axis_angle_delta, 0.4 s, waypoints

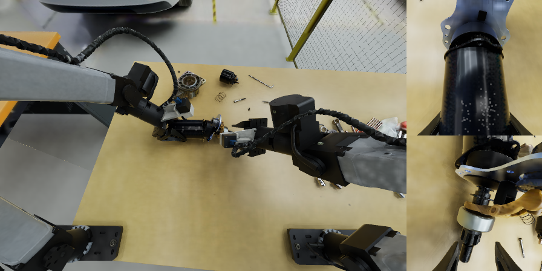R 293 -96 38, 46 55 -70, 83 2 56, 44. L 306 69 26, -13 -73 -67, -99 7 12, 63. Camera 100 2 450, 41 1 -91, 1 -100 -1

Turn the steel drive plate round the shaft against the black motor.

right position: 1.0 0.4 1.1; rotation: 0.19 -0.98 -0.07 5.3; gripper: 4.4
left position: 0.0 0.0 0.0; rotation: -0.78 -0.41 -0.47 0.4; gripper: 5.2
